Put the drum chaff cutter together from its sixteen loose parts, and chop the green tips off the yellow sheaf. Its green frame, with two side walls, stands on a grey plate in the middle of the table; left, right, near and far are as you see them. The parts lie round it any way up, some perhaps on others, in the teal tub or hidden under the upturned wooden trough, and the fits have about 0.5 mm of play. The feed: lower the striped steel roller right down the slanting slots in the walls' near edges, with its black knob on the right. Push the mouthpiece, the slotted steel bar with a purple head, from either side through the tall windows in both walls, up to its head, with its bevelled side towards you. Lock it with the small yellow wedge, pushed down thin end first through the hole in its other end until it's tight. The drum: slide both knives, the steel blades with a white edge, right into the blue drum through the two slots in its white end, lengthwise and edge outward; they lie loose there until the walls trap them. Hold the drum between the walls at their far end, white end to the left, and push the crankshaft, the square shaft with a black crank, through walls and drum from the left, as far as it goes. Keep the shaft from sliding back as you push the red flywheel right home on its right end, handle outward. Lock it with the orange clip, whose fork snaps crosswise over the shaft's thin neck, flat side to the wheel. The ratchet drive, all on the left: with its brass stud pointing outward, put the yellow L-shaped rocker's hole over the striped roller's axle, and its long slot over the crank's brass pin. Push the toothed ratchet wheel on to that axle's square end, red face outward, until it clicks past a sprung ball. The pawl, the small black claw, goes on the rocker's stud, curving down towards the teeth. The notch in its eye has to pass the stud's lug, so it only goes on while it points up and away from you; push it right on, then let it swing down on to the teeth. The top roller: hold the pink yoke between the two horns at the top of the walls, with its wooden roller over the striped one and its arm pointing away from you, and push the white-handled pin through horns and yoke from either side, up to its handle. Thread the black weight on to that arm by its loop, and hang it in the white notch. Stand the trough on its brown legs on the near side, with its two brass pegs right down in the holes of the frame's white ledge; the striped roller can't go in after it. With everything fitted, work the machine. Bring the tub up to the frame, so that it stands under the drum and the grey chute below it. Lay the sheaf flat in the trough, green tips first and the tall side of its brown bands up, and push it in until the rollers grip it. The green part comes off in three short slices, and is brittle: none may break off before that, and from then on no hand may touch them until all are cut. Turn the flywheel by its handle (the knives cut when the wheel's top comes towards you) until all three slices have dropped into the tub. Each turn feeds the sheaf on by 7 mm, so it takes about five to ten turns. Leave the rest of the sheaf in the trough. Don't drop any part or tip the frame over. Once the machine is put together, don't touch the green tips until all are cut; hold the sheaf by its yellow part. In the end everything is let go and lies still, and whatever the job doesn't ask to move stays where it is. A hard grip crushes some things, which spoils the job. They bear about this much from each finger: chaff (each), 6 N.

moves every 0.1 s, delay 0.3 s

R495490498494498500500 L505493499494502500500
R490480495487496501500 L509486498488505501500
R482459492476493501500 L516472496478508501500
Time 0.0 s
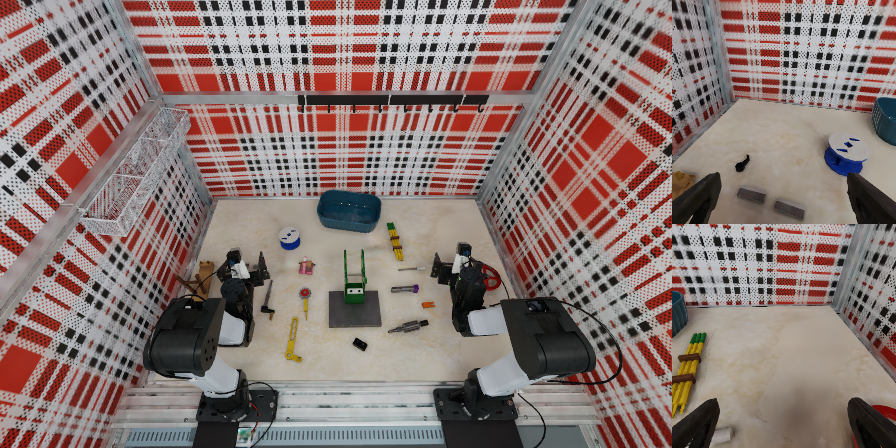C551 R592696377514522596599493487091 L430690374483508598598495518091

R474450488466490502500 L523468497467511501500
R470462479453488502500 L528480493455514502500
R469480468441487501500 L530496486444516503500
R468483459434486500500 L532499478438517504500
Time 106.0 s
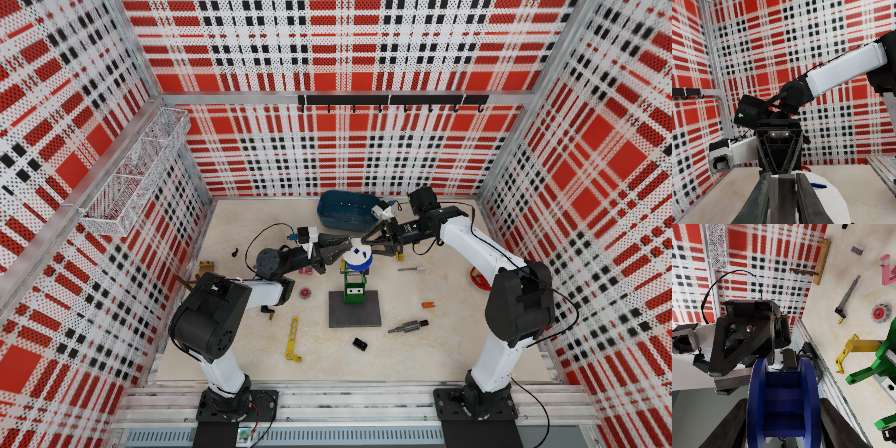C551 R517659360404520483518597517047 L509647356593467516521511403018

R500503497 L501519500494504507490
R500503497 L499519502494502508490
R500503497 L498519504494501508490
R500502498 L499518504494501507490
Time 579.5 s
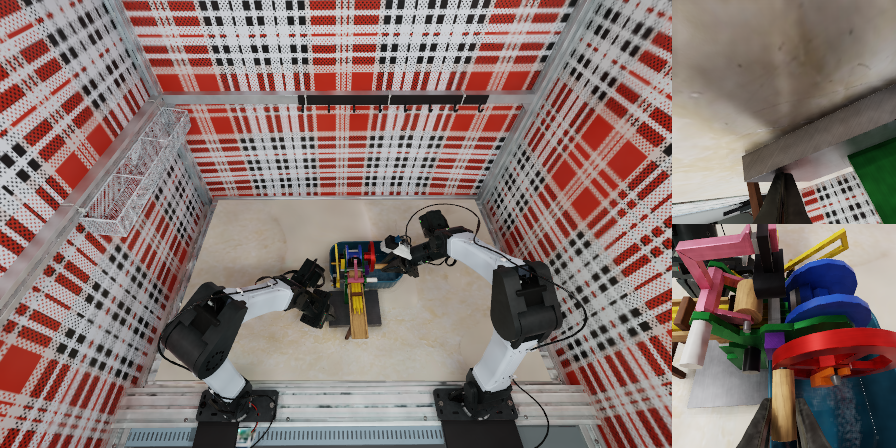C551 R534693364418558501500498600015 L498719336552585500541475588000

L475533479491499515500
L475533479491499515500
L475533479491499515500
L475533479491499515500
L475533479491499515500
L475533479491499515500
R499499499499499501520 L480526483493499512500
R499499499499499501520 L484521487494499510500
R499499500500500500516 L486518489495500508500
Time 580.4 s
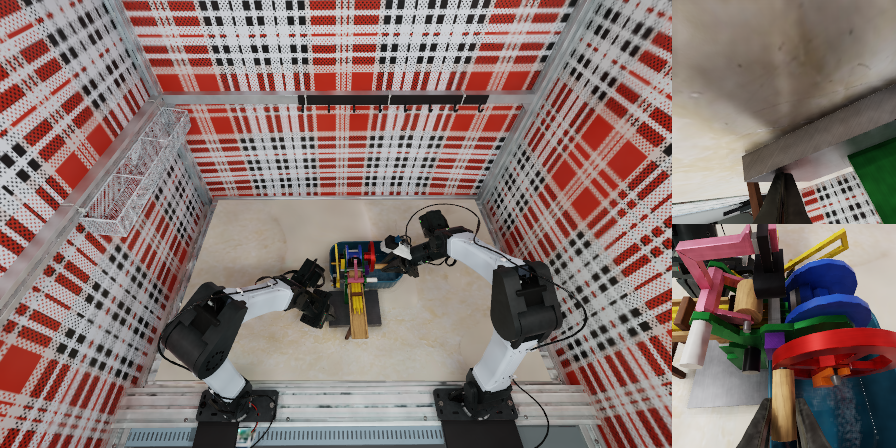C551 R534693364418558501500498600015 L498719336552585500541475588000

R502500507 L489517490496500507500
R503500508503502499500 L490514492496500506500
R503500507 L492512493497500505500
R503500507 L494510495497500504500
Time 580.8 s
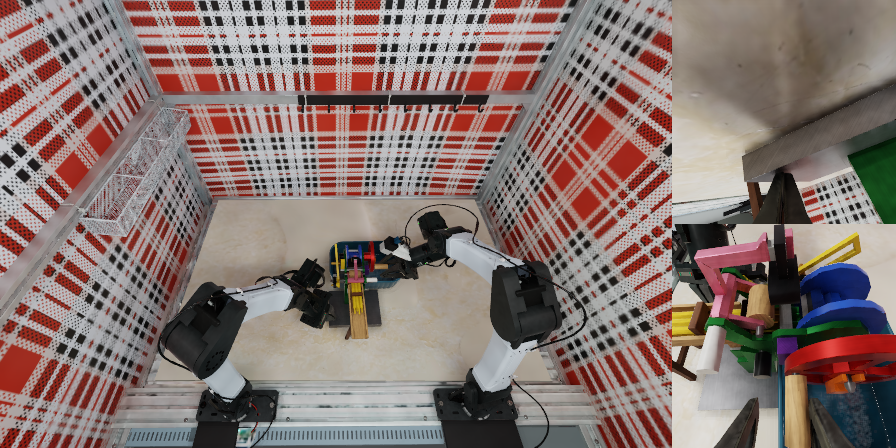C551 R533692361418557498498501600034 L498719336552585500541475588000

R502501506 L495508496498500503500
R502501505 L497506497498500502500
R502501504 L498504498499500501500
R502501502 L497504498
R501502501 L497505498
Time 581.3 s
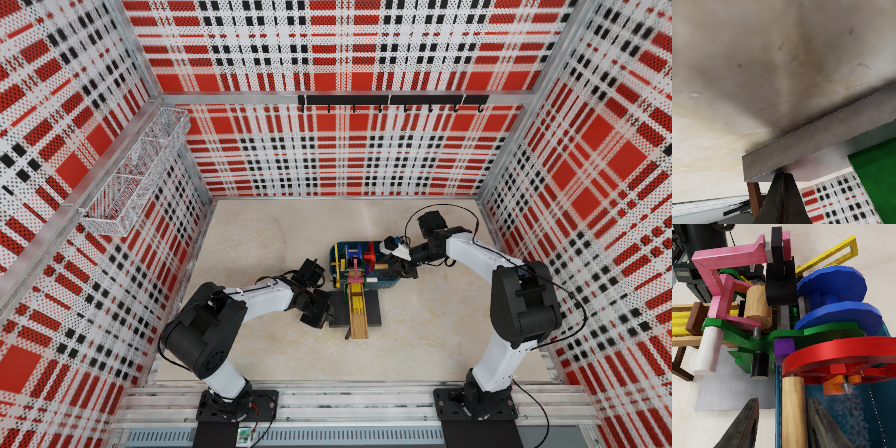C551 R533692362417556499498499600034 L498719336552585500541475588000

L497505498
L497505497
L497505498
L497505498
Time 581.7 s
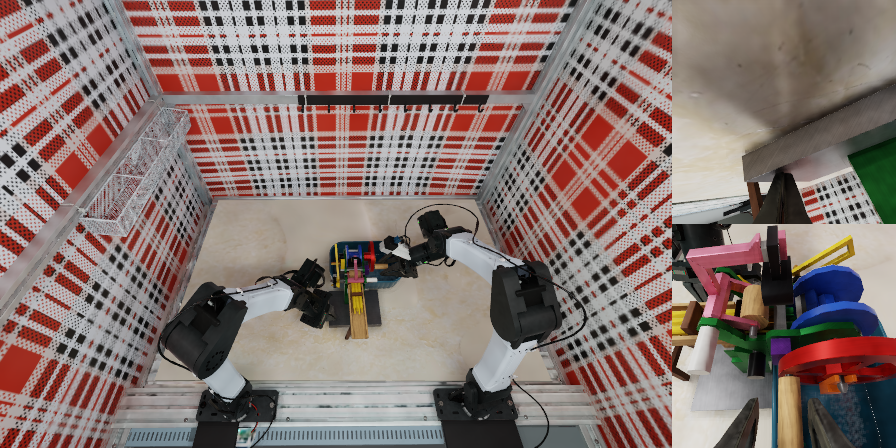C551 R533692363418557500499499600034 L498719336552585500541475588000

L497505498
L498505497
R508495501 L489489498
R514491502 L480474498
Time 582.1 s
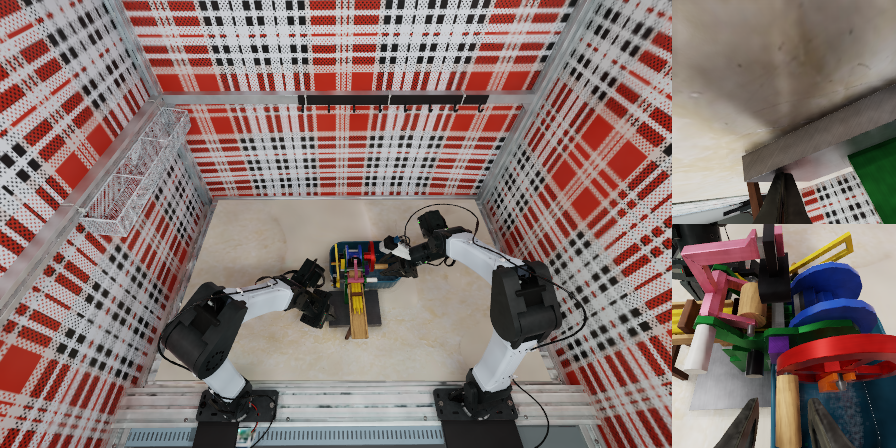C551 R533692363418558500500499600034 L498719336552585500541475588000

R525485508500502500500 L472459498
R532481513500503500500 L471445501
R528492534499509499500 L483454502503503498500
R521505552498514498500 L493470499502504498500
R515520566496519499500 L499486494500504499500
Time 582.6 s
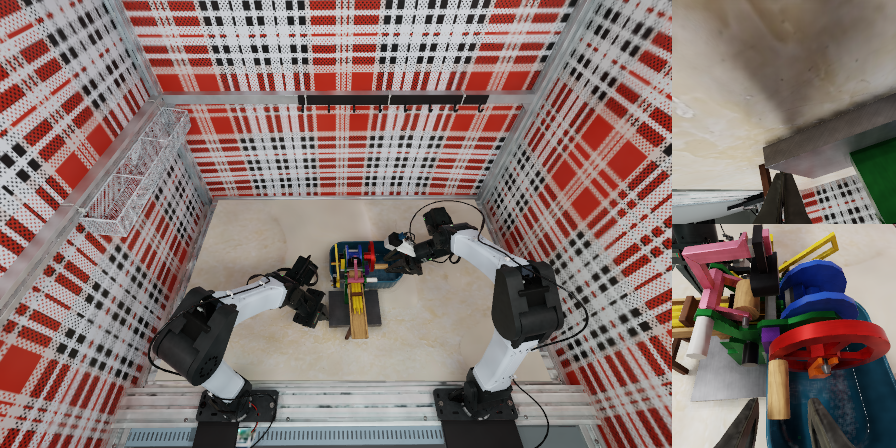C551 R540689366419558504503498600034 L491713335550587499539479590000

R515528575496524499500 L501489496500503499500
R517524581498527501500 L503488500501502497500
R518519586501529502500 L504487503502502497500
R515513577502525503500 L504488504503502497500
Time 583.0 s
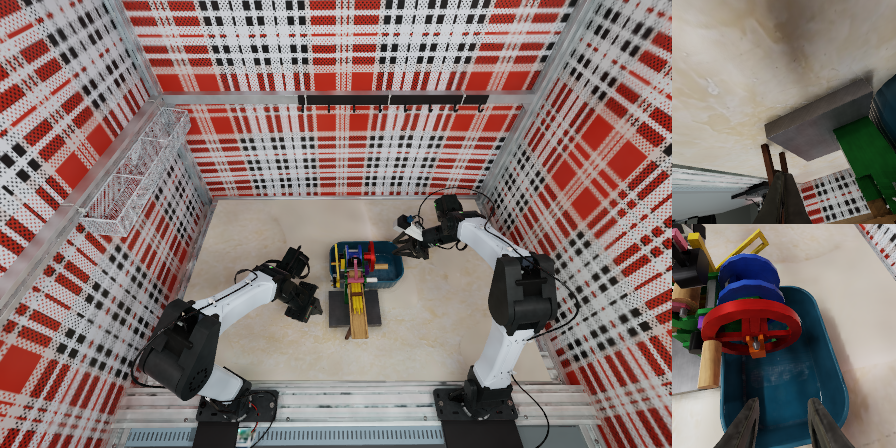C551 R545690383421559516519499598034 L488708335549587498540480589000

R513511565502522503500 L503490504503501497500
R509507542501514503500 L501494502
R507504525501509502500 L500497501
R505503514501505501500
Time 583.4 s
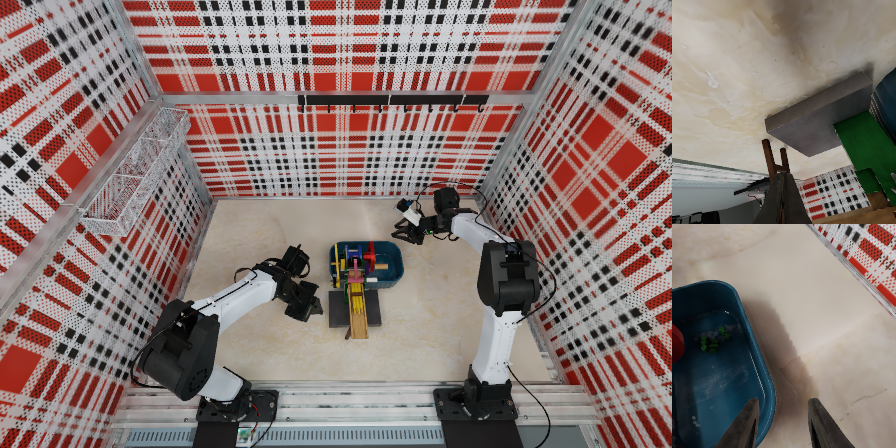C551 R549696407427558536544499590034 L489706335551586498542477588000

R504503510501503500500
R504504508
R503504507
R503505506
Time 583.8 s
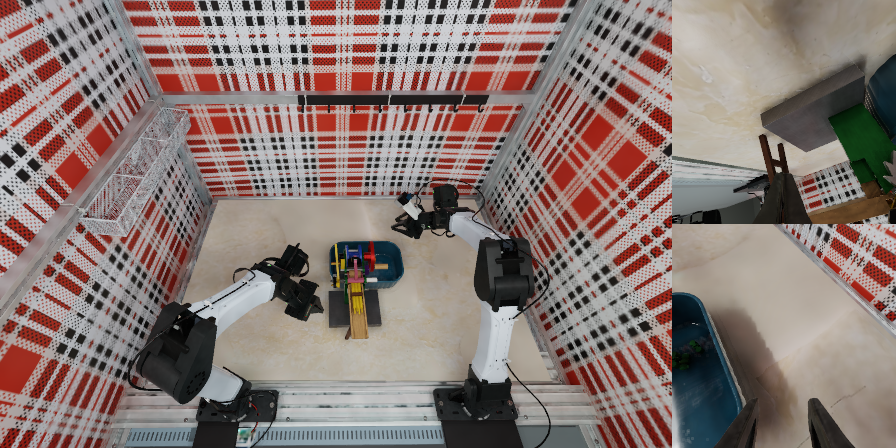C551 R550696410428557539548500588034 L489705335551586498542477588000

R503505504
R501503502
hold
hold
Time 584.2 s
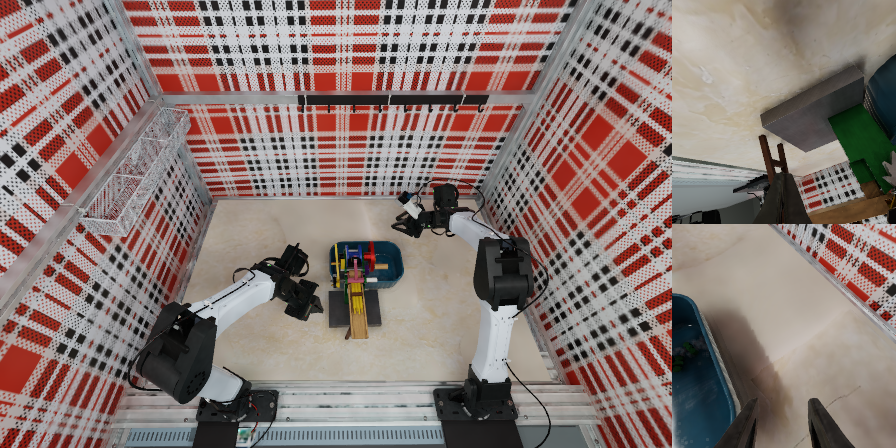C551 R551697411429557541549499587034 L489705335551586499541477588000

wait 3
L500501500500500501540
L500501500500500501540
L500501500500500501527
hold
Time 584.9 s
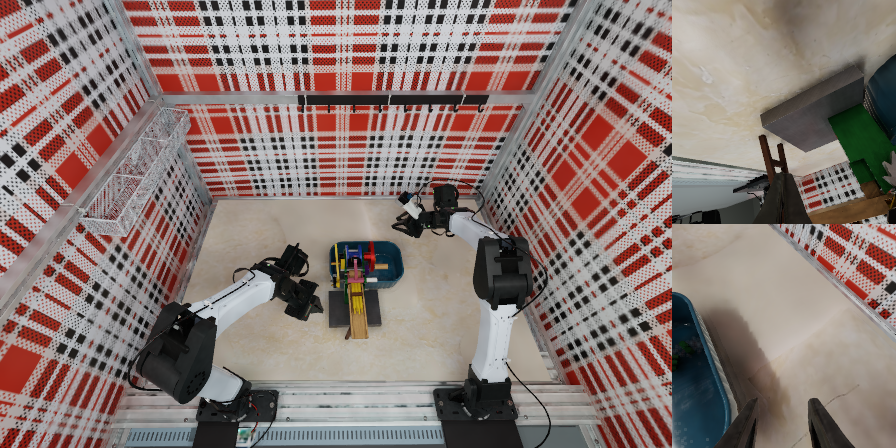C551 R551697412429557541549499587034 L489705335551586499541477588025

hold
hold
hold
hold
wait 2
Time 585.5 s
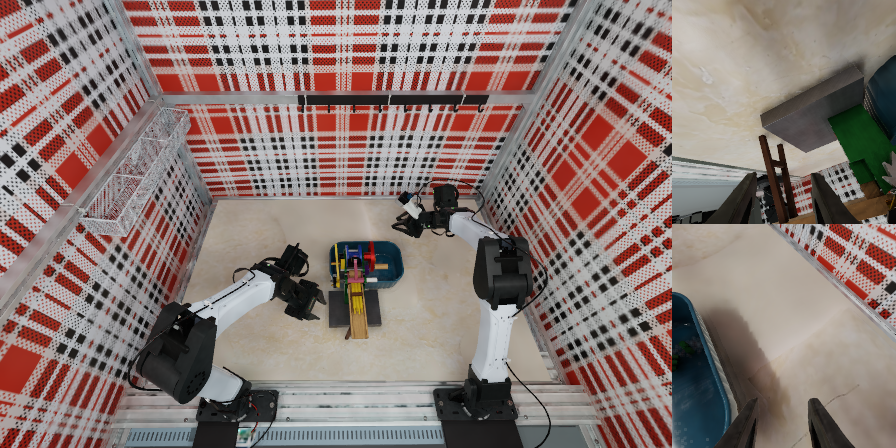C551 R551697412429557541549499587034 L489705335551586499541477588039

hold
hold
hold
hold
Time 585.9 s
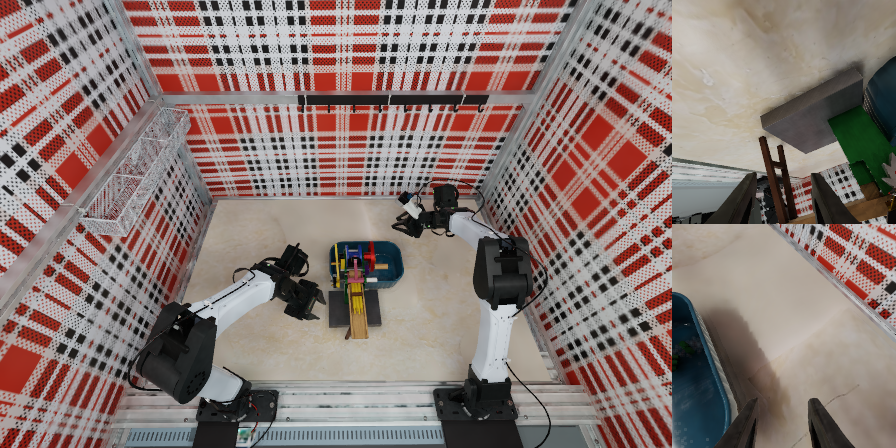C551 R551697412429557541549499587034 L489705335551586499541477588039

hold
hold
hold
hold
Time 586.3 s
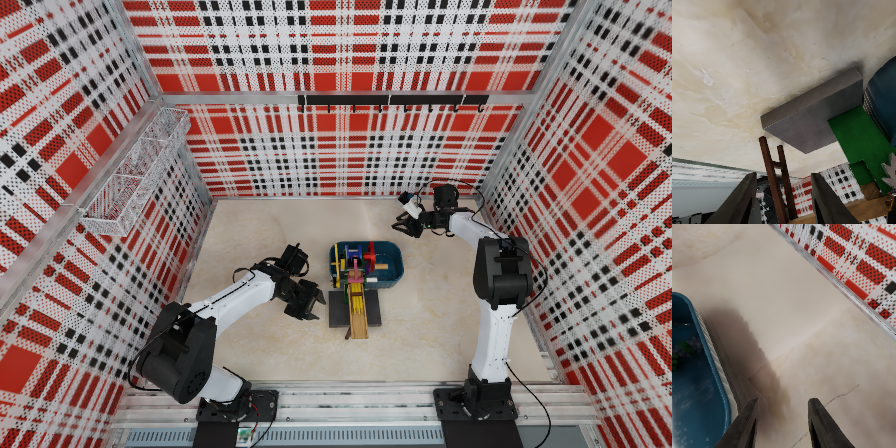C551 R551697412429557541549499587034 L489705335551586499541477588039

hold
hold
hold
hold
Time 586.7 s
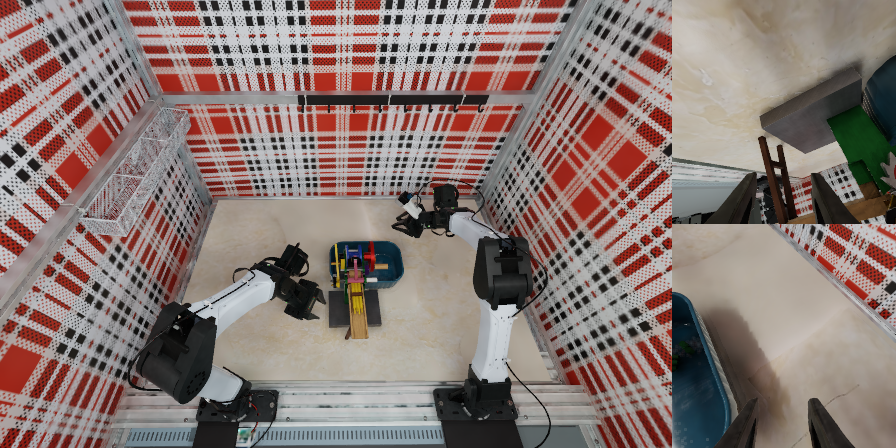C551 R551697412429557541549499587034 L489705336551586499541476588039

done
